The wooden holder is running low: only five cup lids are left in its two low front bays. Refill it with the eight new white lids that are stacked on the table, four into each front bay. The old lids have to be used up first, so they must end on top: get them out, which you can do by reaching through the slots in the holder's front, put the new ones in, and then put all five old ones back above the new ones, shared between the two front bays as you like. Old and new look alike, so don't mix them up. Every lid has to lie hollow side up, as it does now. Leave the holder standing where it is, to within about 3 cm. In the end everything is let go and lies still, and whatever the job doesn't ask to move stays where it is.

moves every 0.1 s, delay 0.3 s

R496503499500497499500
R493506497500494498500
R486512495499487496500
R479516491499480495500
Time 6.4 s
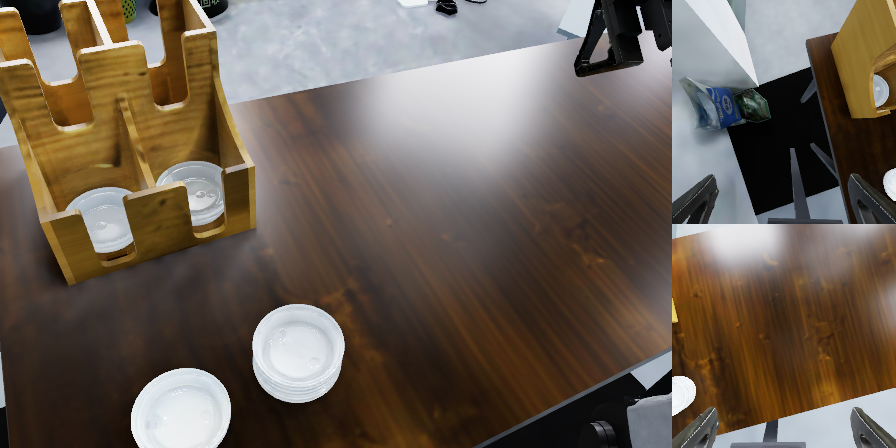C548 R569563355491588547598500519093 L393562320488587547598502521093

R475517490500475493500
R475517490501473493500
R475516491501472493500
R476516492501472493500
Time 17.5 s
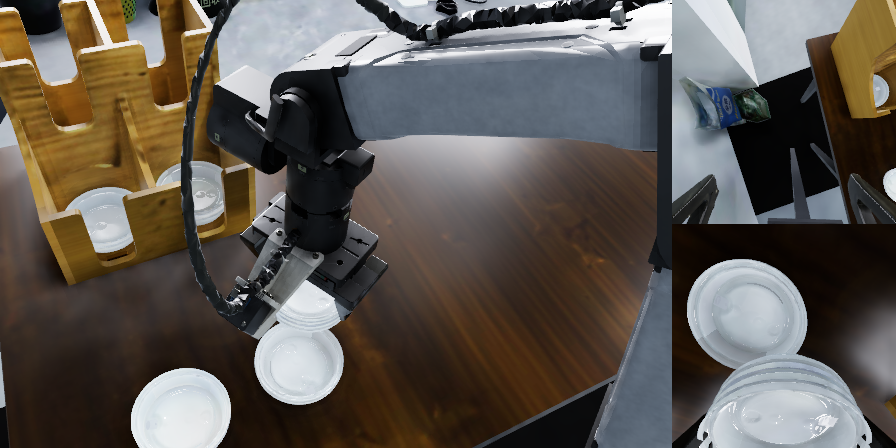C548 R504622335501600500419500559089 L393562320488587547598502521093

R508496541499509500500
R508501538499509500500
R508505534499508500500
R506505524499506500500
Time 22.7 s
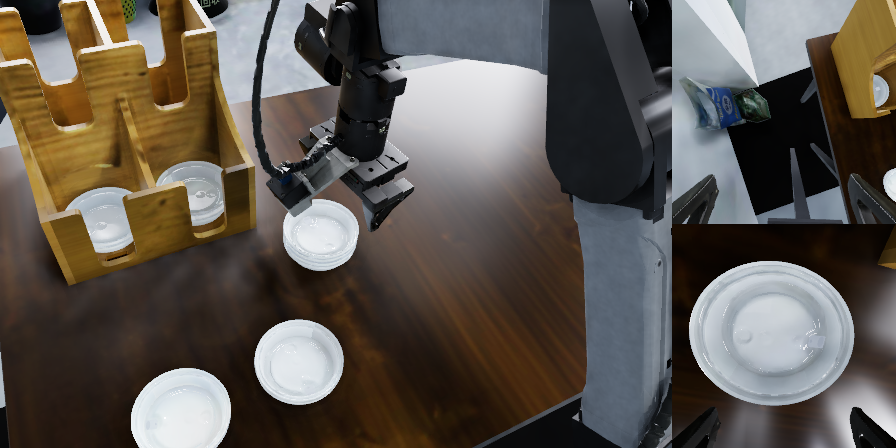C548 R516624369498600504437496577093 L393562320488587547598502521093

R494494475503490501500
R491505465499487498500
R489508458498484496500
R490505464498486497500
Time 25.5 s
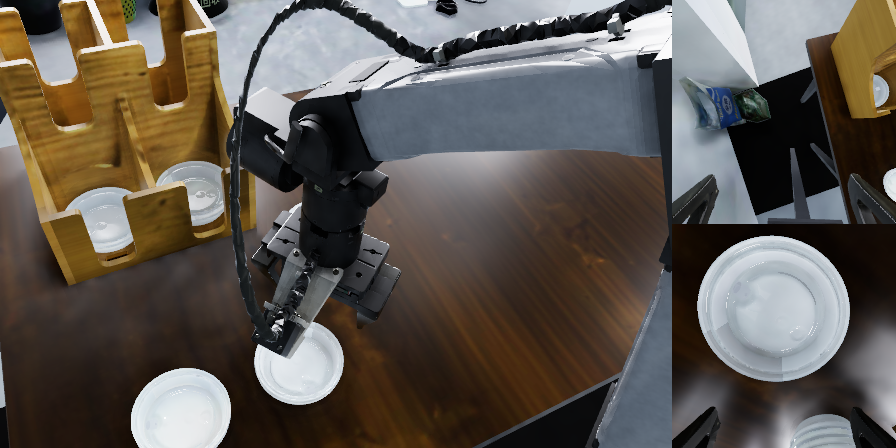C548 R508627332500600500410500545093 L393562320488587547598502521093

R502503493
R502503493
R502503493
R502503493
R502502494
R501500497
hold
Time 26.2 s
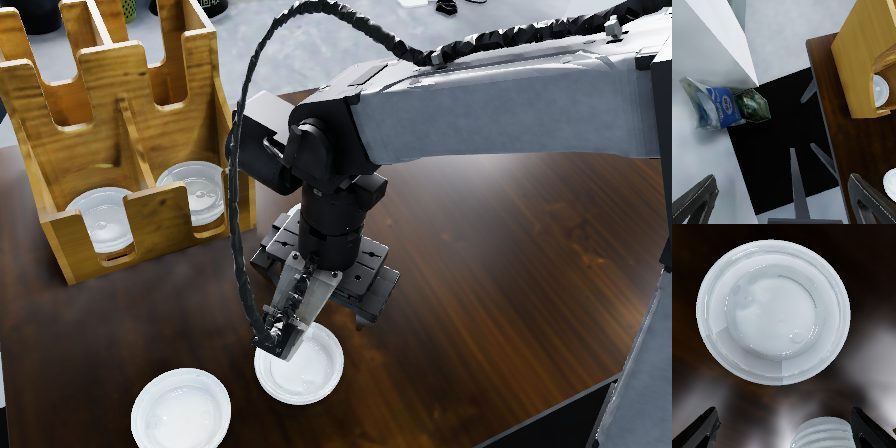C548 R508628332501600500410501544093 L393562320488587547598502521093

hold
hold
hold
hold
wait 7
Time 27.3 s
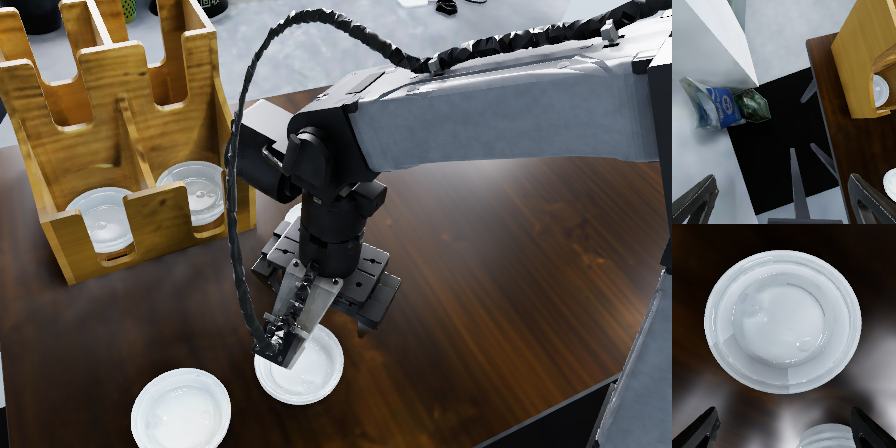C548 R508629330501600499410501544093 L393562320488587547598502521093

hold
R500506498
R500511496
R498515492
R495516491
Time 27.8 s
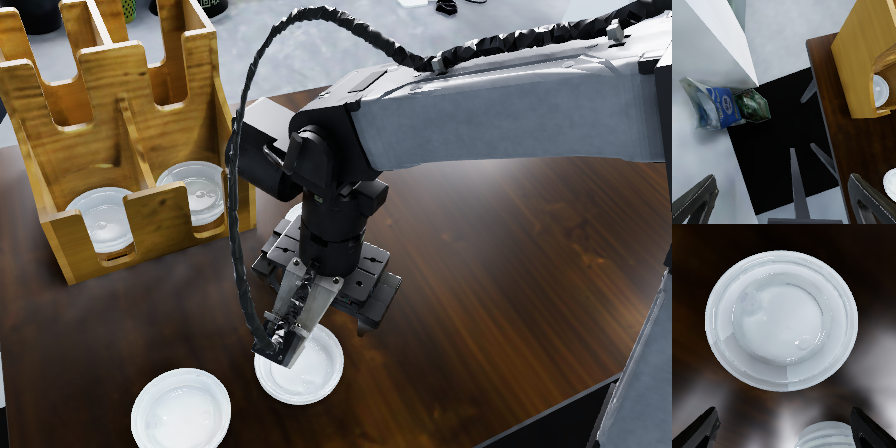C548 R508628330501600500410501544093 L393562320488587547598502521093

R492513490
R491510490
R491507489
R493505489
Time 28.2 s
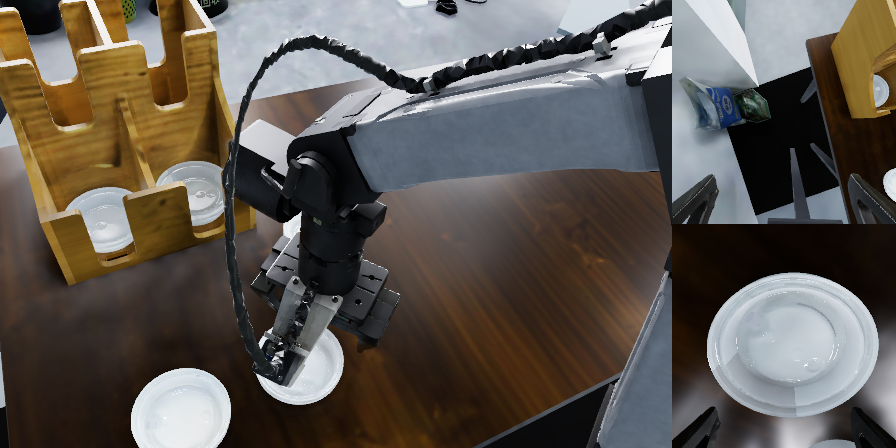C548 R508632327501600500410501543093 L393562320488587547598502521093

R496505492
R497505493
R497504494
R497504492
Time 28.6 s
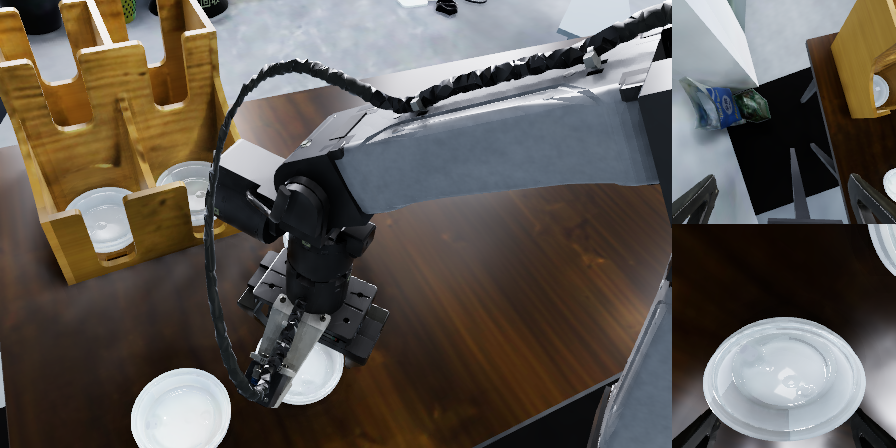C548 R505633323500600500410500543093 L393562320488587547598502521093

R498504494
R498504494
R498504494
R498504494
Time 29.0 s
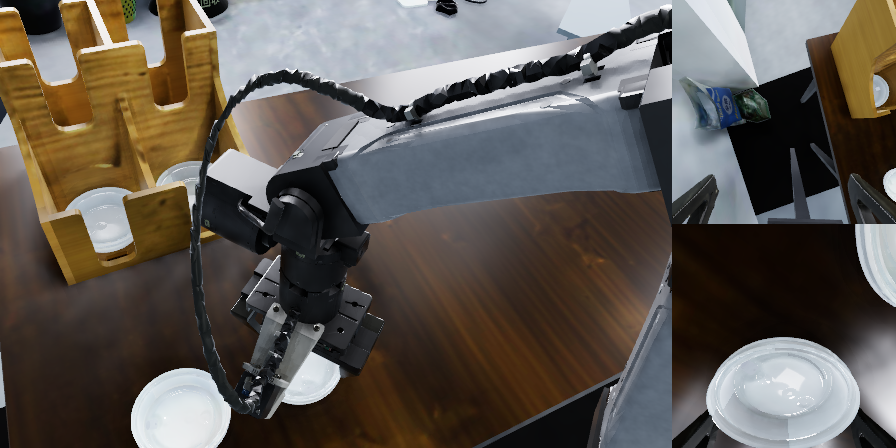C548 R504633321500600500410500543093 L393562320488587547598502521093

R499504496
R500503499
R501503500
R501504500
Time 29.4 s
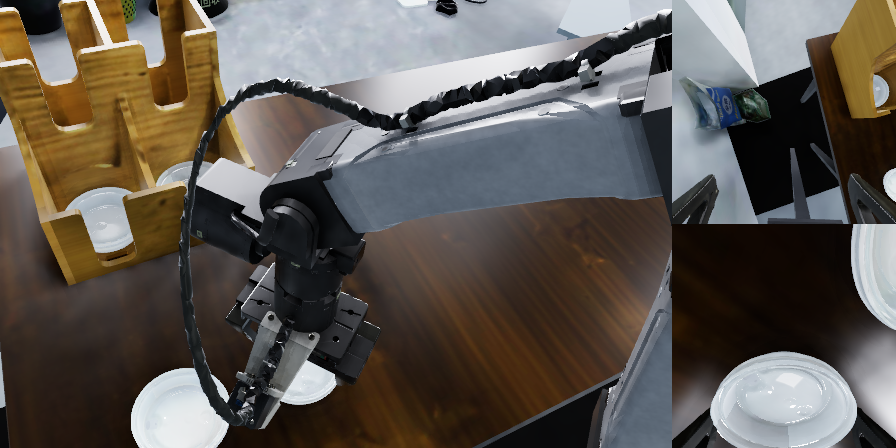C548 R503633319500600500410500544093 L393562320488587547598502521093

R501503500
R501503500
R501503500
R501503500
R500503500
R500503500
R500503500
R500503500
R501503500
R500503500
R500503500
R500503500
R500503500
R501503500
R500503500
R500503501
R501503501
R500503501
R500502501
R500502500
R500502501
R500502501
R500502501
R500502501
R500502501
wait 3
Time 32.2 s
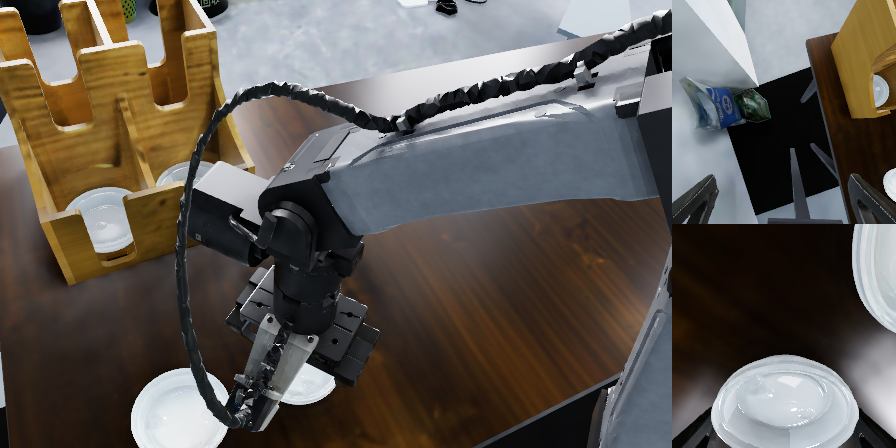C548 R503634319500600500410500544093 L393562320488587547598502521093

R499500501500499500495
R499499501500499500495
R499499501500499500494
R499499501500500501494
